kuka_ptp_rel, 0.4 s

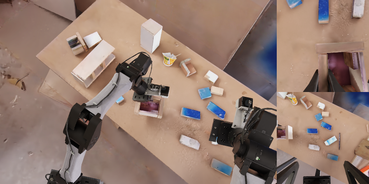R joints -14 76 98 -85 -5 -11, 272 -279 306, 46 -1 -89, -2 -100 0, 92. L joints -22 125 107 -60 28 67, 405 -13 91, -1 -49 -87, -100 4 0, 17. Camera 56 -29 1060, 35 7 -93, 20 -98 0

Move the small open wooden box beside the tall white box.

R: PTP_REL {A1 -2.18, A2 12.64, A3 2.36, A4 4.55, A5 -3.81, A6 31.48}
R: GRIP(56.1)
L: PTP_REL {A1 6.35, A2 -1.16, A3 7.35, A4 -5.64, A5 -6.21, A6 -16.41}
L: GRIP(2.4)
